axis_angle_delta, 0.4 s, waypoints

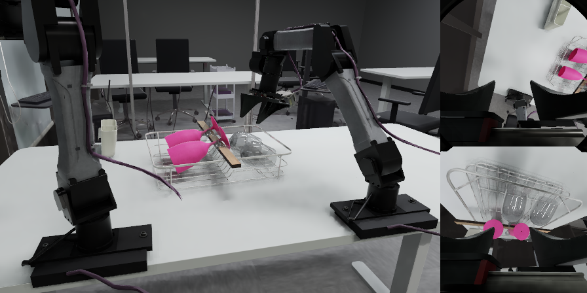R 398 -125 145, -8 23 -97, -95 -31 0, 87. L 243 456 326, 47 19 -86, 36 -93 -1, 87. Camera -539 190 401, 92 -21 -34, -22 -98 0

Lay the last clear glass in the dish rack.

right position: -1.3 -3.2 2.1; rotation: -0.01 -0.62 0.78 15.2; gripper: 8.7
left position: 0.0 0.0 0.0; rotation: -0.47 0.73 -0.49 0.1; gripper: 8.7
